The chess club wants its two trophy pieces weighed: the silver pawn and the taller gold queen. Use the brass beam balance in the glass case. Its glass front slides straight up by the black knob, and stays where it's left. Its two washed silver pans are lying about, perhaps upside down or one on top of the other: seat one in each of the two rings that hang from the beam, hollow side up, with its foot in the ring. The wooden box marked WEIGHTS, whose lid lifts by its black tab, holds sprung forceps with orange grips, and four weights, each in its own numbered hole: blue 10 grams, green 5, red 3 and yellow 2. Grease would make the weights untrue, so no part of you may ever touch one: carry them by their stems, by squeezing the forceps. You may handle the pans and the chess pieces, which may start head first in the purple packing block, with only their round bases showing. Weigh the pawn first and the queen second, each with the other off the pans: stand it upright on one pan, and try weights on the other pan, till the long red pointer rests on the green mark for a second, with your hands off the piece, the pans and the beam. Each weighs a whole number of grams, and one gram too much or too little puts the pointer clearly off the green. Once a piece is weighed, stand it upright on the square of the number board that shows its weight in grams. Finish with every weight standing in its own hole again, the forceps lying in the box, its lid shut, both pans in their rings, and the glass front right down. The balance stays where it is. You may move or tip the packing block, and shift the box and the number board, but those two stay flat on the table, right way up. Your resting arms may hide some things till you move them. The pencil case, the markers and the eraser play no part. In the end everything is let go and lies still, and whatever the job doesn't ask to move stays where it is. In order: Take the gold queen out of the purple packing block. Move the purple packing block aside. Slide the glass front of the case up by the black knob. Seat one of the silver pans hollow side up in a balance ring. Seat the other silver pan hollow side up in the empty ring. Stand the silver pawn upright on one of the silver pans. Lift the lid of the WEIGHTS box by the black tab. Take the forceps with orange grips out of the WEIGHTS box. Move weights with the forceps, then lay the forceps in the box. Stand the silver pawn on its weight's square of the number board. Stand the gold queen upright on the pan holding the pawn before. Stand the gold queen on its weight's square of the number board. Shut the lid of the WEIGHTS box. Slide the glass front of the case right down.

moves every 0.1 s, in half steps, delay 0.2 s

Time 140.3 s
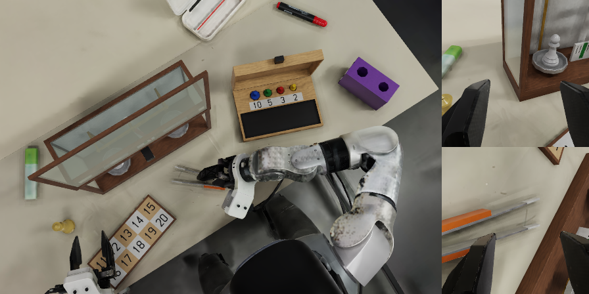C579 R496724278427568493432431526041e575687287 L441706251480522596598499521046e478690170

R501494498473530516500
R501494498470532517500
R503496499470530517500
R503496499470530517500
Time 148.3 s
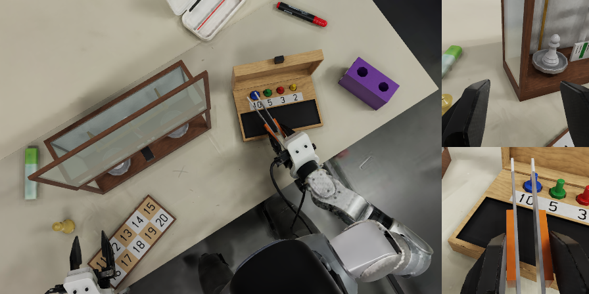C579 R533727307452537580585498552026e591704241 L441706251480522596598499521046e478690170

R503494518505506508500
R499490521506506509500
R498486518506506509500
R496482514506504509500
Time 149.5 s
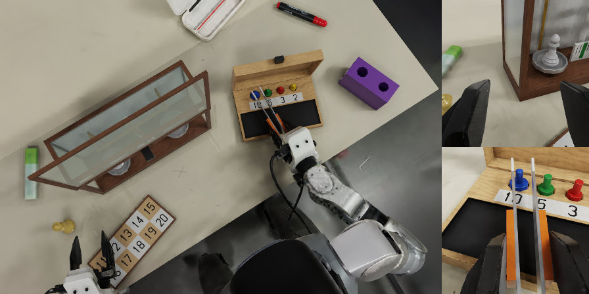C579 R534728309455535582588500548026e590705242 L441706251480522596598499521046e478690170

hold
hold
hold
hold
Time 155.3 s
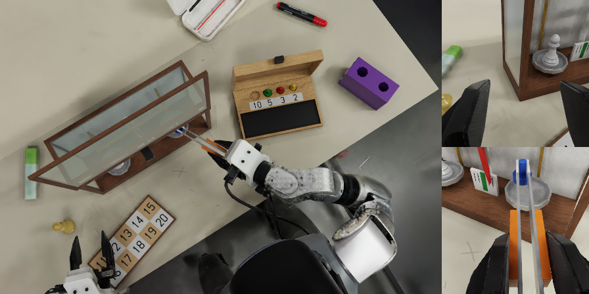C579 R498712293422539549554502584022e575708267 L441706251480522596598499521046e478690170

R470508509502516497490
R476502508502514501490
R484506506503508499490
R492512505
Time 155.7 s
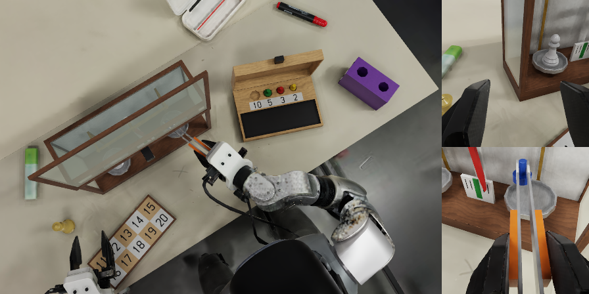C579 R492714294429540558563500578022e566711267 L441706251480522596598499521046e478690170

R495512504
R496512502
R496514502
R496512502502502501490
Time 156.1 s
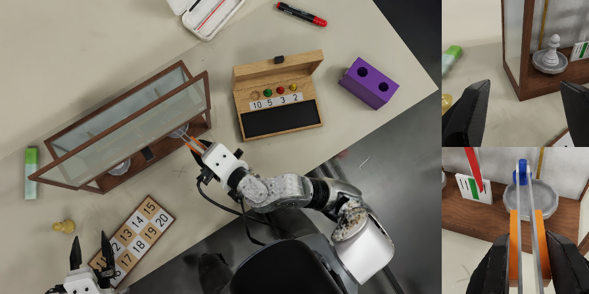C579 R490717294431540560565499576022e564711266 L441706251480522596598499521046e478690170

R496508502
hold
hold
hold
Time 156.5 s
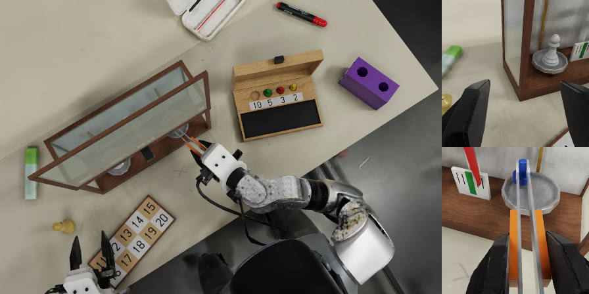C579 R490719295431540561566498575022e564712266 L441706251480522596598499521046e478690170

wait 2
R498502499
R499508497
R499514497
R499516497
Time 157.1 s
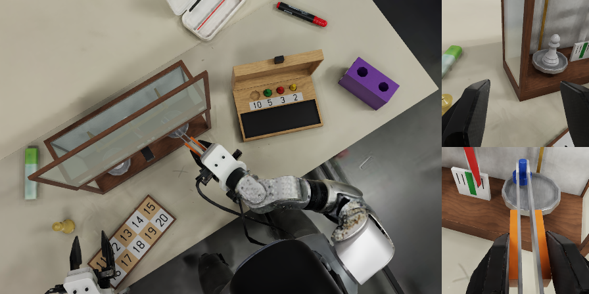C579 R490719295431540561566498575022e565712265 L441706251480522596598499521046e478690170

R498510499
hold
hold
hold
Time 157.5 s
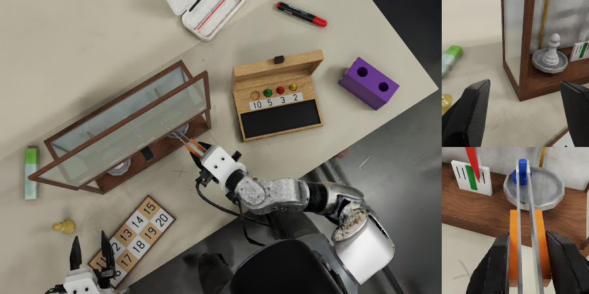C579 R490721294431540561566499575022e565712265 L441706251480522596598499521046e478690170

R501500498500500500514
R501500498500500500506
hold
hold
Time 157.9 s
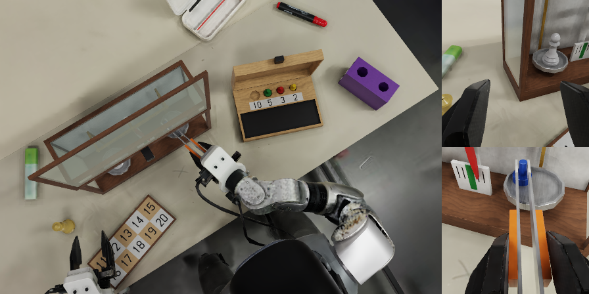C579 R490721294431540561566499575027e565712265 L441706251480522596598499521046e478690170

hold
hold
hold
R502478501499498502500
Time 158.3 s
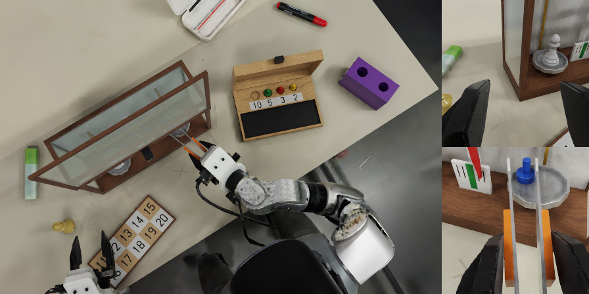C579 R490721294431540561566499575029e565712265 L441706251480522596598499521046e478690170

R504458500497496501500
R513460501493484500500
R523472501489474498500
R535486501487464499500
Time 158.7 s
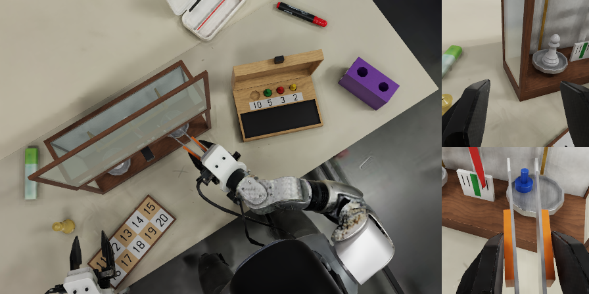C579 R490716294429540558563500577029e567710267 L441706251480522596598499521046e478690170

R540490497483460501500
R558494499482460503500
R569488499481462504500
R548484503488476507500
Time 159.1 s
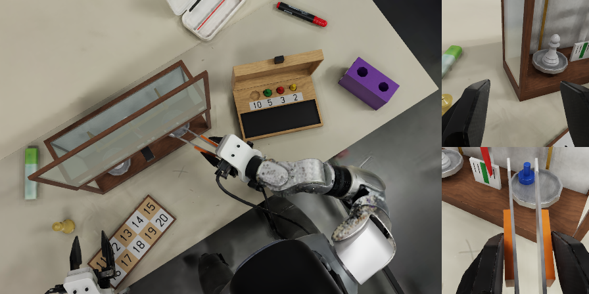C579 R499716294420546537544505589029e577705270 L441706251480522596598499521046e478690170

R547482504495488508500
R557488504495496508500
R575492510
R575486513505508508500
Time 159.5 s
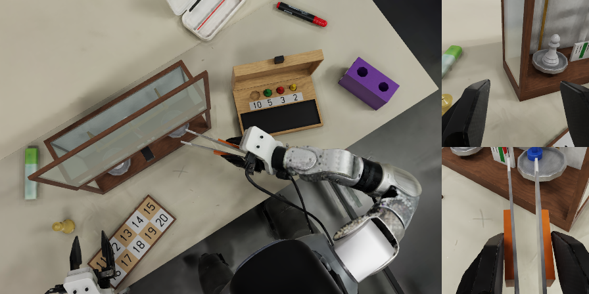C579 R510717292415548523534514593029e590697267 L441706251480522596598499521046e478690170

R575488513509516508500
R572490513512518508500
R572488518516524505500
R576494518517530504500
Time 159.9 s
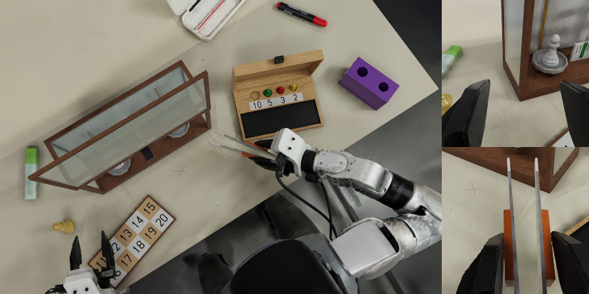C579 R523718292416546529540515590029e599691254 L441706251480522596598499521046e478690170

R567496517515528503500
R568498524515530503500
R574504529514536500500
R560506525510530499500e502486461
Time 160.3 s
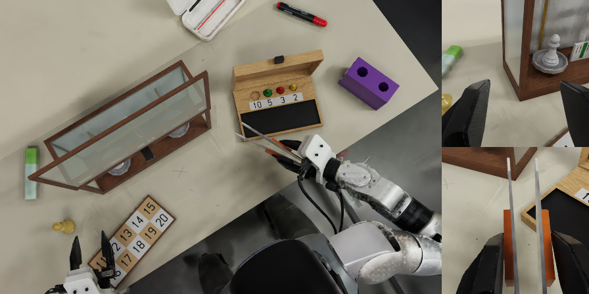C579 R535718294421542545553510584029e602688241 L441706251480522596598499521046e478690170

R558508532511530498500e499492476
R559512541509534497500
R569522556508544495500
R562524559506544494500
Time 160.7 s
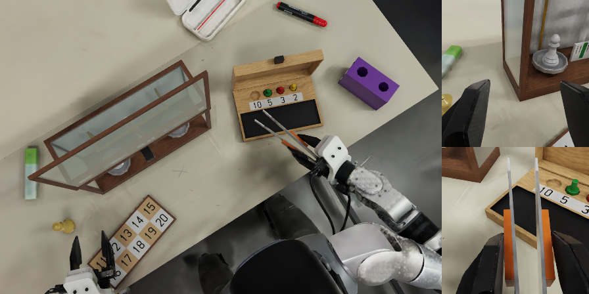C579 R543718298429538560566506575029e602688236 L441706251480522596598499521046e478690170

R545520545503532495500
R534520539500526496500
R529522536499522494500
R527524536499522494500
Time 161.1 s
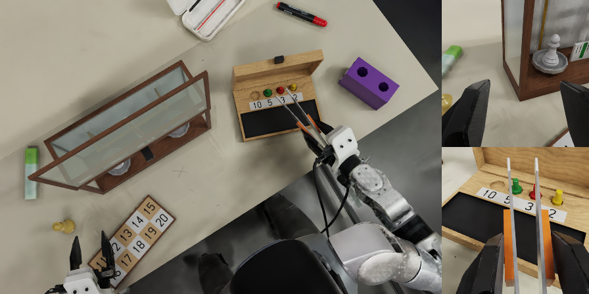C579 R551721306444536575581502559029e600692234 L441706251480522596598499521046e478690170

R525522531499518494500
R521518519497514493500
R518520509496508495500
R514522504498506496500
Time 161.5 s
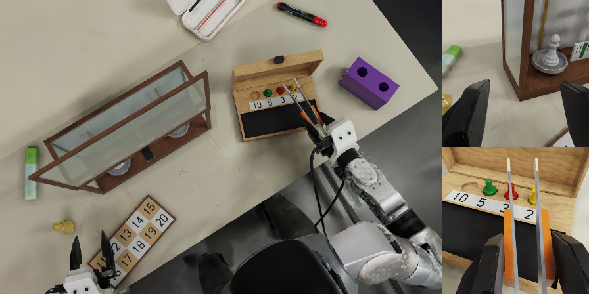C579 R553723312453536581586501550029e598695237 L441706251480522596598499521046e478690170

R512522503
R509520504
R509520504
R509520504
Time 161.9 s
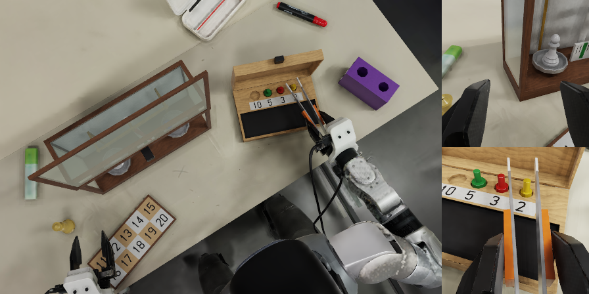C579 R554727313456537582588500548029e597697237 L441706251480522596598499521046e478690170

R511514502
R509508501
R509504501
R509502501
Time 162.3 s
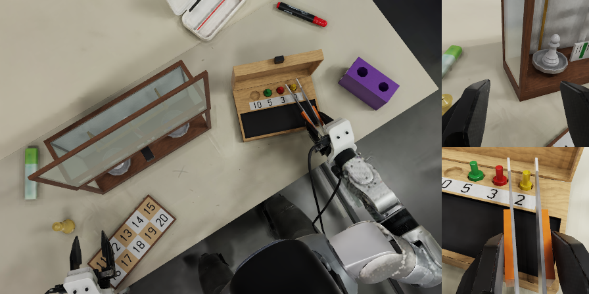C579 R554729313456537582588500548029e596698237 L441706251480522596598499521046e478690170

R509502501
R509502501
R508502503
R505500503
R503498502
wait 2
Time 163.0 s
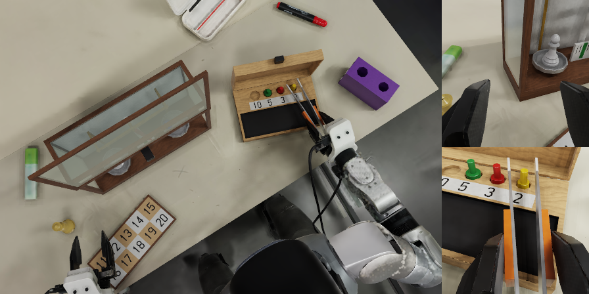C579 R555729313456537582588499547029e596698237 L441706251480522596598499521046e478690170

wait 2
R501506498
R503512499
R503512499
R501510498
R499504497
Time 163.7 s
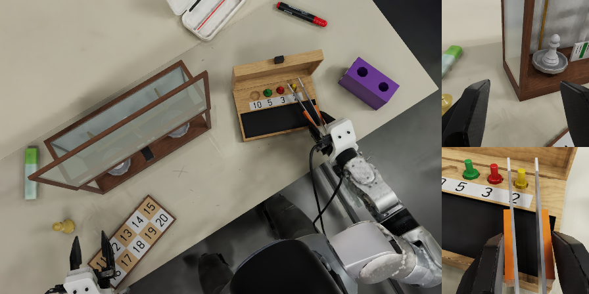C579 R556730313457537582588499547029e596698237 L441706251480522596598499521046e478690170

R499504497
R499504497
hold
R499504497
hold
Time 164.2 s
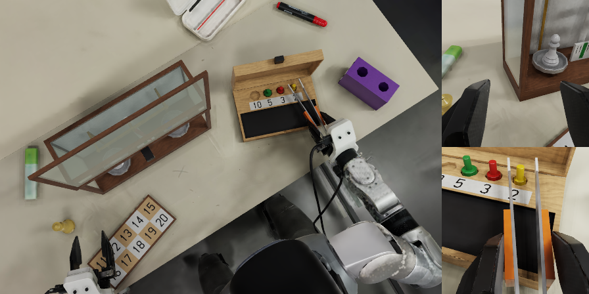C579 R556730313457537582588499547029e596698237 L441706251480522596598499521046e478690170

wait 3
R497504501
R496510502
R497508501
R499504502
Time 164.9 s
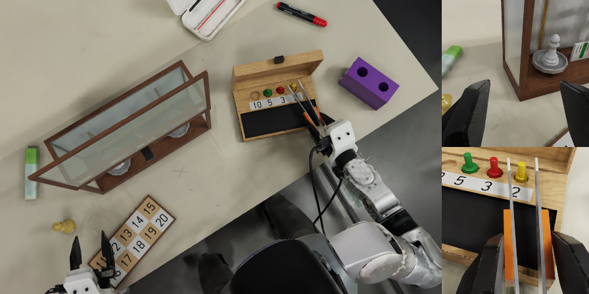C579 R555731313457538582588499547029e596698237 L441706251480522596598499521046e478690170

hold
hold
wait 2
R500500500500500500471
R500500500500500500471
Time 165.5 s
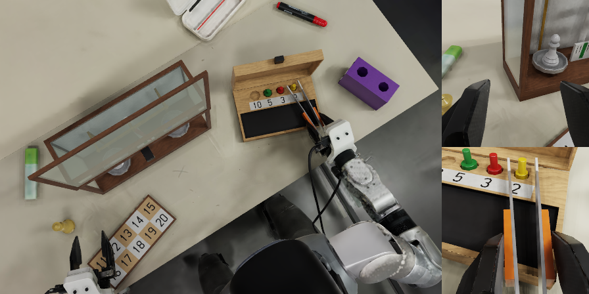C579 R555732313457538582588499547029e595699237 L441706251480522596598499521046e478690170

R500500500500500500479
R500500500500500500479
R500500500500500500479
R500490500
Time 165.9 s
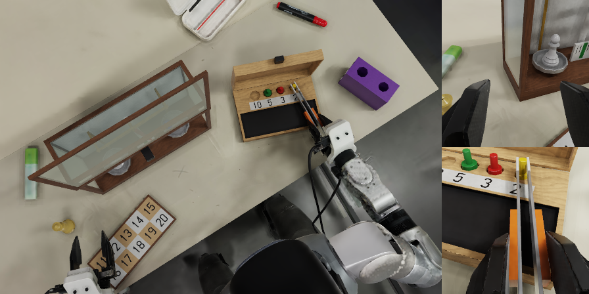C579 R555732313457538582588499547022e596698237 L441706251480522596598499521046e478690170

R500480500
R492462497500494500490
R487446499500490500490
R471452493497476498490
R457460489494466498490
R448468485492458497490
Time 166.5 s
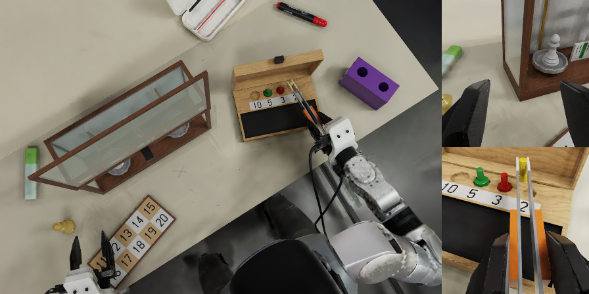C579 R552724313452537579585498553022e598695239 L441706251480522596598499521046e478690170

R445470481492456497490
R445470479492456497490
R444470476492456497490
R444474469493456500490
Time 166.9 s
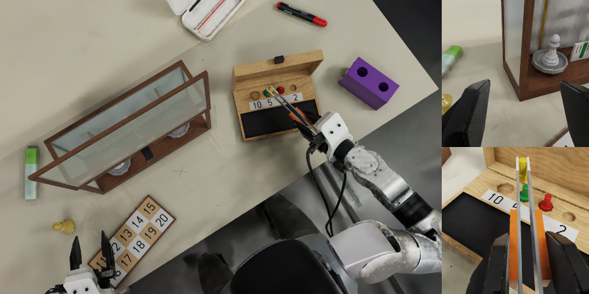C579 R544720310436542564570499571022e601691245 L441706251480522596598499521046e478690170

R443476463494456501490
R443484452495458504490
R442490439493458503490
R460496451493470503490
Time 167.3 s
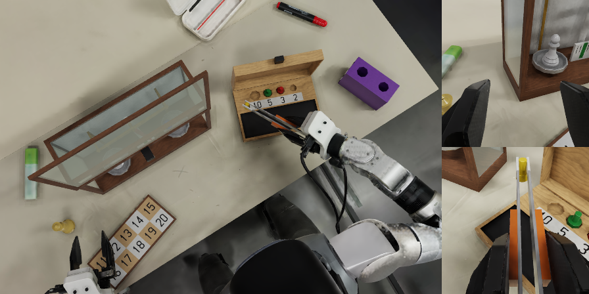C579 R533715304419543541546501589022e602688253 L441706251480522596598499521046e478690170

R454498456498482503490
R445502460500494504490
R435502456501496506490
R432506473502508501490
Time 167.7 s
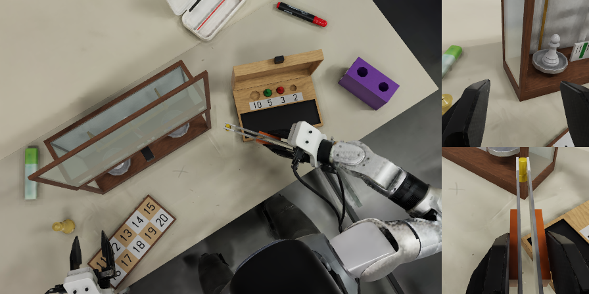C579 R525714297414542529533505594022e601688256 L441706251480522596598499521046e478690170

R425504490501520498490
R430504498499524497490
R432510502497528493490
R435510508500530493490
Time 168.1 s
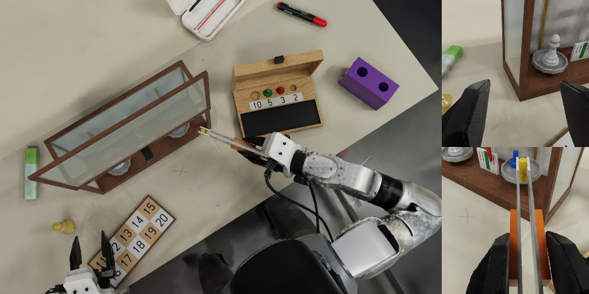C579 R510712294415537537541503591022e591698262 L441706251480522596598499521046e478690170

R444510509500526493490
R457518511499524490490
R463516514499522490490
R464510512502518494490
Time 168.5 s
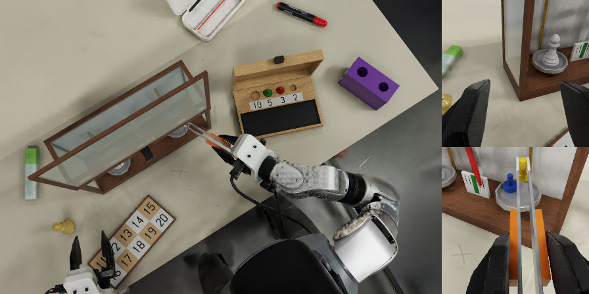C579 R501712296422537550555502584022e578707266 L441706251480522596598499521046e478690170

R472510510502516494490
R483506508502510497490
R490508505502504497490e488500507
R493512503
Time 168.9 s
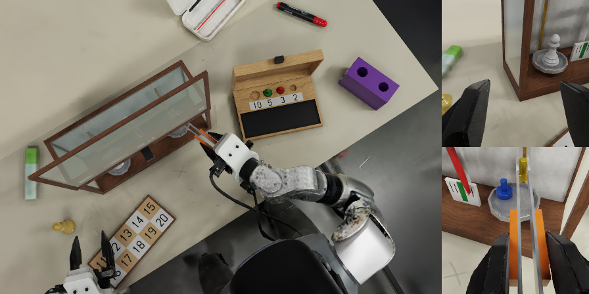C579 R495714298429539558564501577022e569710267 L441706251480522596598499521046e478690170

R493512500
R493512500502502501490
R494514501
R494512501
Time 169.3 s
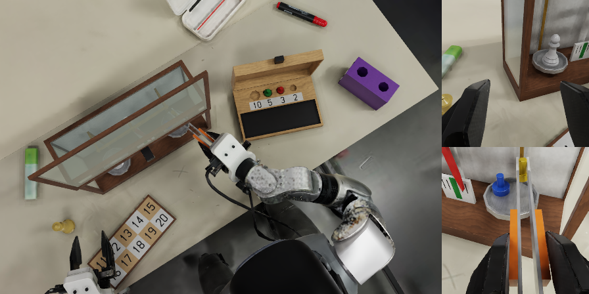C579 R494717299431540560566500576022e568710267 L441706251480522596598499521046e478690170

R494506498
R495500497
R495498497
R495496497
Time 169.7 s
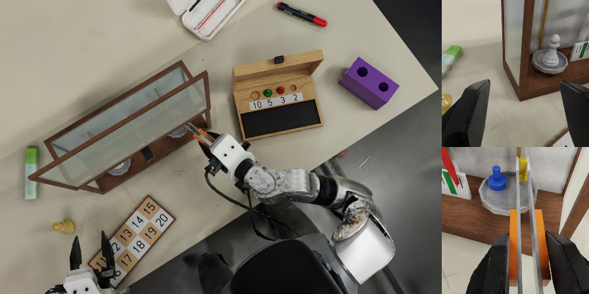C579 R494719299432540561566499575022e568710266 L441706251480522596598499521046e478690170

R495496497
R495496497
R497496498
R498496499
R498496499
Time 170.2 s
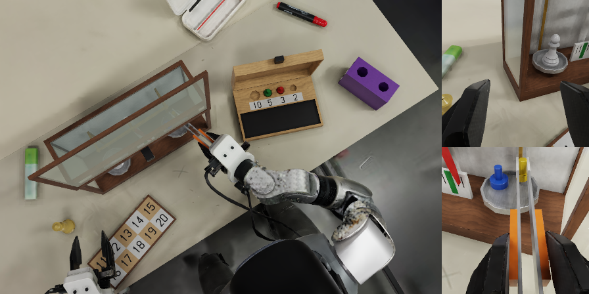C579 R494719299432540561566499575022e568710266 L441706251480522596598499521046e478690170

R498496499
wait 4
R500506500
R500512500
R503516499
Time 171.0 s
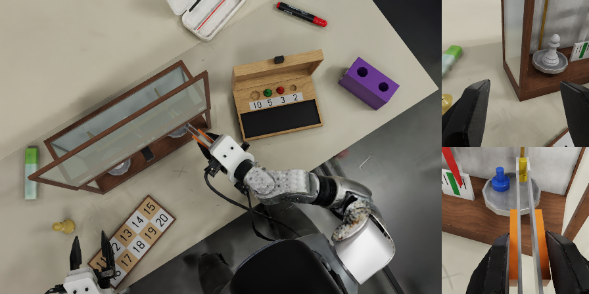C579 R494718299431540561566499575022e568710266 L441706251480522596598499521046e478690170

R504520500
R504514500
R503510502
R504506500
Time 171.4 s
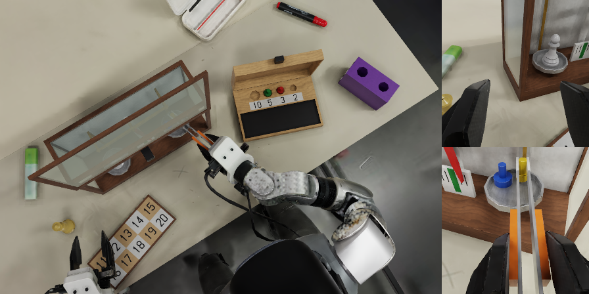C579 R494720298431539560566499576022e569711266 L441706251480522596598499521046e478690170

R504506500
R504506500500502500514
R504506500500500500506
R503504502
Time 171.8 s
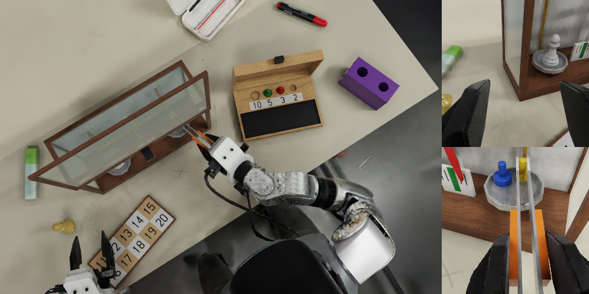C579 R494720298431539560566499575022e569711265 L441706251480522596598499521046e478690170

R502504501
hold
hold
hold
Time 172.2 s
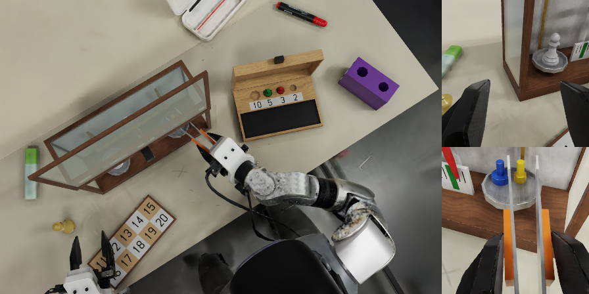C579 R494721299431539561566499575029e570711265 L441706251480522596598499521046e478690170

R500480500
R500460500
R504462483
R508478472
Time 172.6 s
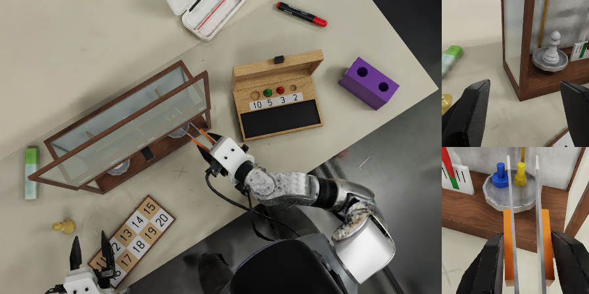C579 R494720299431539561566499575029e570711265 L441706251480522596598499521046e478690170

R510494466
R506498468
R503498473
R502496478
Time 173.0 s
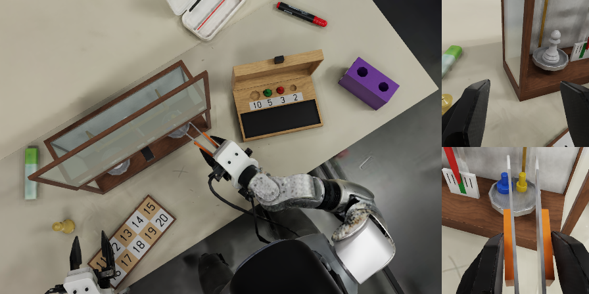C579 R496716295431539561566499575029e570711265 L441706251480522596598499521046e478690170

R504498479
R504498479
R504498479
R503498485
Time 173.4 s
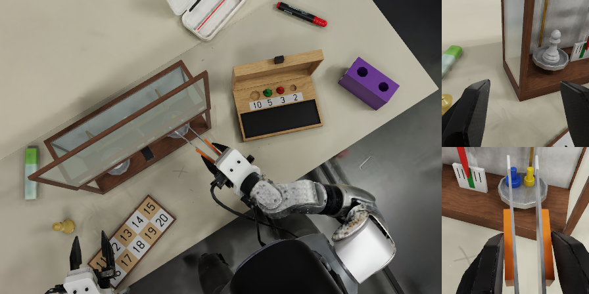C579 R497716292431539561566499575029e570711263 L441706251480522596598499521046e478690170

R501500491
R499500494
R498500496
R498500496
